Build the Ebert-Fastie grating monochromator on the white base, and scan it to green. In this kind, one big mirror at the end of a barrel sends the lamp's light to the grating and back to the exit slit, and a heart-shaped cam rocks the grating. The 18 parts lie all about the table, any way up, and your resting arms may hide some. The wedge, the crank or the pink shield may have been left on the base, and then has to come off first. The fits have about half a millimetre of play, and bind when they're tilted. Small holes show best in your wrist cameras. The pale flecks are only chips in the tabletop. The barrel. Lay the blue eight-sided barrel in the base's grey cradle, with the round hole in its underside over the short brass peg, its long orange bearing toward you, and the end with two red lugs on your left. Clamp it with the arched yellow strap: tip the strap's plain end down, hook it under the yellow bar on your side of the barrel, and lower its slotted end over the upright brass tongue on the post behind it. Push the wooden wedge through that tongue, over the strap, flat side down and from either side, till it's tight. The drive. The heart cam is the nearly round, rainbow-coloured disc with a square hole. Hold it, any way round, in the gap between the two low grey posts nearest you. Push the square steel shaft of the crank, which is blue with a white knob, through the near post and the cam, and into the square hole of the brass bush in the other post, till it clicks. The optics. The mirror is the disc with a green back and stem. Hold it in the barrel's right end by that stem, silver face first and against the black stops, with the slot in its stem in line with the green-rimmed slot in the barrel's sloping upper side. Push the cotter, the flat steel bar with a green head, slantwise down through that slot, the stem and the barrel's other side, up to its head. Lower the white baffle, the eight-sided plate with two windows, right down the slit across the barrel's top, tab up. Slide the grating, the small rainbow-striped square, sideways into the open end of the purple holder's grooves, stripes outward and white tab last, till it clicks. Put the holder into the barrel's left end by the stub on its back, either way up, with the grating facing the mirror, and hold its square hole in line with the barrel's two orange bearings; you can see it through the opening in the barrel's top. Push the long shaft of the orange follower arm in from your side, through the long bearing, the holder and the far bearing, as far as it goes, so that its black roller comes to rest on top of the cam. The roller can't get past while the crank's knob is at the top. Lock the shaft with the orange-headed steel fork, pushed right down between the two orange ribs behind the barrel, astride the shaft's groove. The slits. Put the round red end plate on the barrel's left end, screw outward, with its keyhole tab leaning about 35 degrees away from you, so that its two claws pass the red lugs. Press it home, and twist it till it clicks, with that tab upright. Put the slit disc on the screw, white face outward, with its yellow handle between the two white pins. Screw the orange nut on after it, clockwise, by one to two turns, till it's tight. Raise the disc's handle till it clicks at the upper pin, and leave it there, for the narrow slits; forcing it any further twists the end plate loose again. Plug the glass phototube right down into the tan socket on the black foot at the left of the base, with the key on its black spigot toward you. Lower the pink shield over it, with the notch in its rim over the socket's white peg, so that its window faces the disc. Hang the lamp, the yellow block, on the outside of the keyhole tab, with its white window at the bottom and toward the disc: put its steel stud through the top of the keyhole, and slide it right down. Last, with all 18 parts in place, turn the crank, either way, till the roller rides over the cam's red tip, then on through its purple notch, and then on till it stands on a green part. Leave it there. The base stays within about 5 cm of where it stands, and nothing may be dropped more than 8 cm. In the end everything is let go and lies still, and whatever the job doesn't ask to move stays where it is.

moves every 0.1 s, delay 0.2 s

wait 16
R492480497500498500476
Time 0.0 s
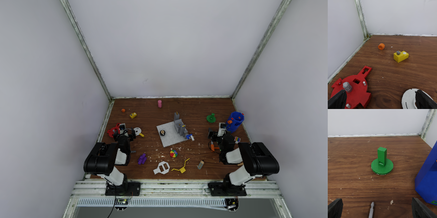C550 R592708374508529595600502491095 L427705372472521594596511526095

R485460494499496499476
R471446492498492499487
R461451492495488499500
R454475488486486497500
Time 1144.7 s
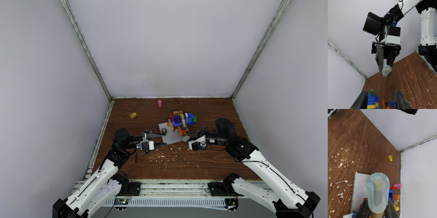C550 R529658331416543534489426566023 L502645322600495506508564424038

R497487499503499504490 L512507509512495498500
R498491499502499502490 L511504508507495499500
R498494500 L511502506504496499500
R499495500 L510502506502497499500
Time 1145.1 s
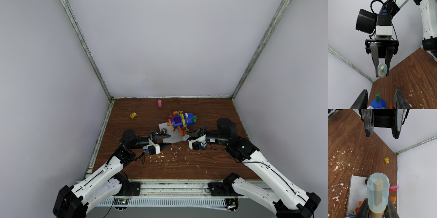C550 R528655331414538534491424564023 L508649323600493506509574433038

R499495500 L509501507502497499500
R499495500 L508499507502497499500
R499495500 L508497506502497499500
R499495500 L506496505502498499500
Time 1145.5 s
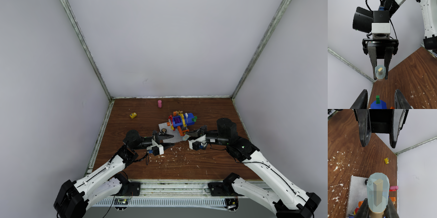C550 R528655331414538534491424564023 L511650324600494506509575434038

R499495500 L504496505502498499500
R499495500 L502498505
R499496501 L501498504
R500498501 L501498503
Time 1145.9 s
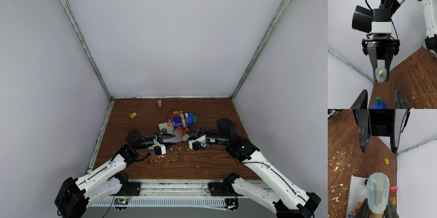C550 R528655331414538534491424564023 L513650324600494507509575435038

L501498503
L501498503
L500498503
L500498503
L500498503
L500499503
L500499503
L500499502
L500499502
L500499502
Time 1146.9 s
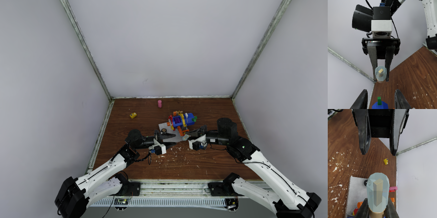C550 R528654331414538534491423563023 L513649324599493508510576435038

L500499502
L500499502
L500499502
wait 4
L506499501
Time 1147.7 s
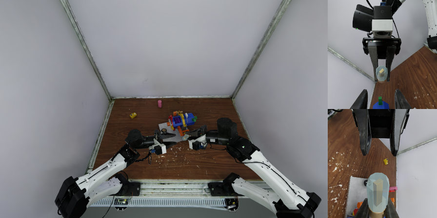C550 R528654331414538534491423563023 L513649325599493508511576436038

L512499501
L516499501499501501500
L517498500
L511498501
L509500500
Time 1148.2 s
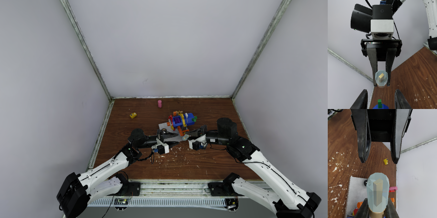C550 R528654331414538534491423563023 L517649325600493507510576435038

L509501501
L510501500
L510499501
L507499500
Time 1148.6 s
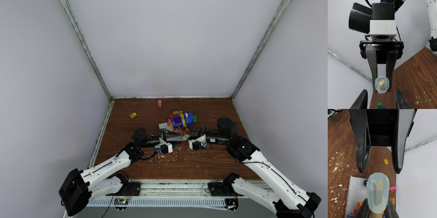C550 R528654331414538534491423563023 L520648325600494507509576435038

L508499500
L508499500
L508499500
L505499500
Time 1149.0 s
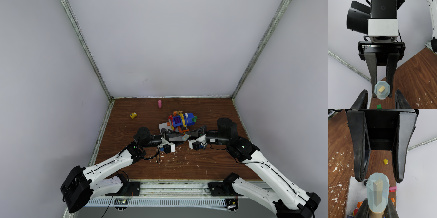C550 R528654331414538534491423563023 L523648326600494507509575435038

L502500499
hold
hold
hold
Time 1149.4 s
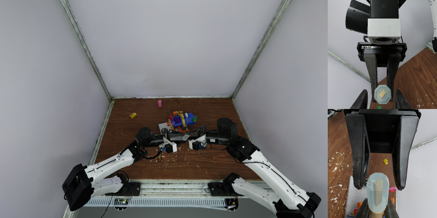C550 R528654331414538534491423563023 L524648326600494508510576435038

L501501498
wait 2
L500501499500500500471
L500501499500501500471
L500501500500500500485
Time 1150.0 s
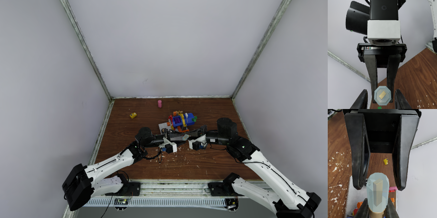C550 R528654331414538534491423563023 L524648326600494508510576435032

L500501500500500500489
L500501500500500500489
L500501500500500500489
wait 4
R500501500500500500514
R500501499500500500509
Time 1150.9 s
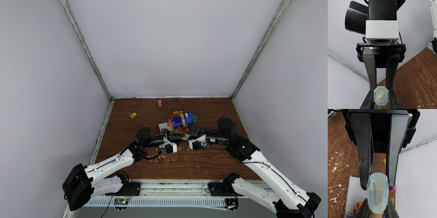C550 R528654331414537534491423563023 L525648325600494507510576436021

R500501500500500500506
hold
hold
hold
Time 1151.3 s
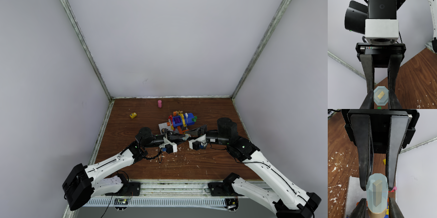C550 R528654331414537534491423563032 L525648326600494507510576435021

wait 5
R509498496 L495497513492497500490
R517494493 L491494526484494501490
R524491489 L488491537477492501490
R527489486 L488487543473491501490
R519495494497500496500 L488487541471492501490
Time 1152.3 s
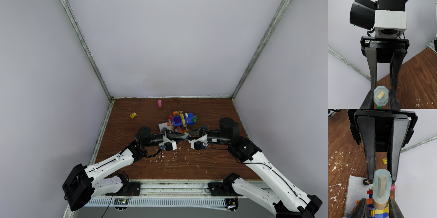C550 R530652331414536535493422563032 L523648329599494512512571431021

R512503502494502492500 L488490540470493501490
R505520508492504489500 L489494535472494501490
R502539514491506487500 L491496529474495501490
R503551517491509486500 L492498524476496501490
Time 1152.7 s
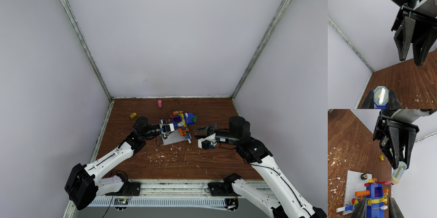C550 R537648331415537538494422562032 L519643343597498524522554418021

R503543512493507489500 L494498516482498501490
R504543512495508489500 L491497515483497500490
R504543512497508489500 L488497514482497499490
R504550512497508488500 L485494517481496498490
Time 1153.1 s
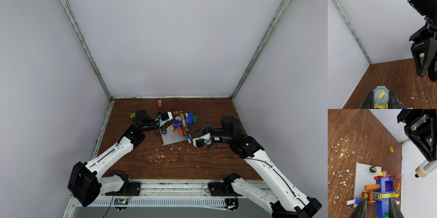C550 R537659335422549539489428569032 L516642351595503530527537411021

R504540511497507490500 L489494514485497498490
R505539510498508491500 L489494513485497498490
R506540509499508491500 L489494514484497498490
R507549507498508490500 L485493517482495498490
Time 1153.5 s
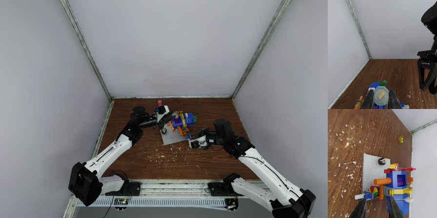C550 R538672337429558540486432572032 L513641356593506535533524409021

R506539506498507491500 L488493513485496498490
R506537506499507492500 L488494512485497498490
R506538505500506493500 L488496514484497497490
R508547503499506492500 L485494518482495497490
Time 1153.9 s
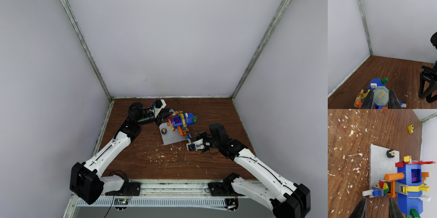C550 R539684338436565542484435575032 L509640360591509540538512408021

R507539502499505493500 L488495513485497498490
R505522503500504496500 L484493512482495496490
R502507503502503498500 L479493514479494495490
R502504502501502499500 L473492517475492493490
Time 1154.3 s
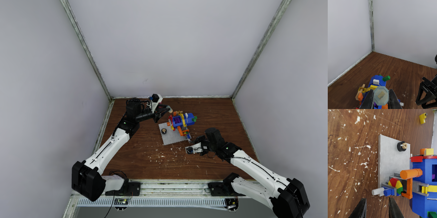C550 R541696338442569543482438576032 L505638366589512544544498410021

R502506500 L471492518474491492490
R503507499499502498500 L472493516472491491490
R503507498499502498500 L472494514472491491490
R503508498498502498500 L472494512472491490490
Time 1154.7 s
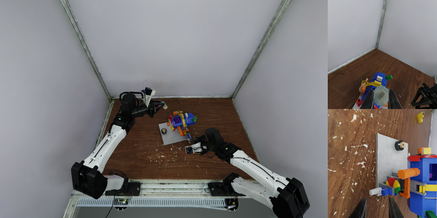C550 R540696339442568545483436575032 L496636372585516551553478418021

R503508497498502498500 L471495508472491490490
R503508497498502498500 L471496505472491489490
R503508497498501498500 L472496503472491488490
R503508497499501497500 L472497502472490488490
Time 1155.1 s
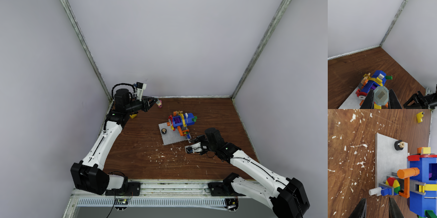C550 R540696339443568546484436575032 L487633377580521557560455433021

R503508497499501497500 L472497501472490487490
R503508497499501498500 L473497498473490487490
R503508497498501498500 L473497495474490486490
R503508497498501498500 L475497492474490485490
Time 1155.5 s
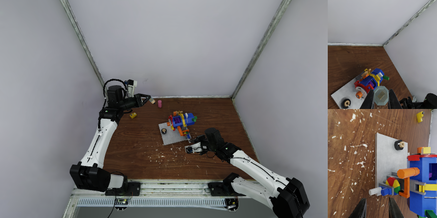C550 R540696339443568546484436575032 L477631379574527561561435455021

R503507497 L475497491474490485490
R503507497 L477497489474490485490
R503507497 L478497486474490485490
R503507497 L480500483474490484490
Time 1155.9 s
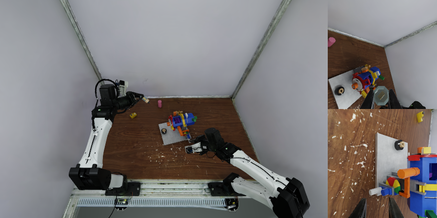C550 R540696339443568546484436575032 L468630379569532564556420479021

R503507497498501498500 L482502481474490484490
R503507497 L484504477474490484490
R503506498 L487502473475490484490
R502505498 L496510466477491488490
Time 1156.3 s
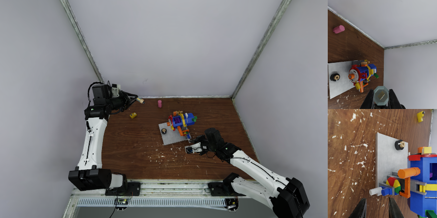C550 R541696339443568546484436575032 L461630377565538565547412505021

R501503498 L504517459478493492490
R501503499 L506516464484496496490
R501502498 L512526474490501503490
R501502499 L518535484496505510490
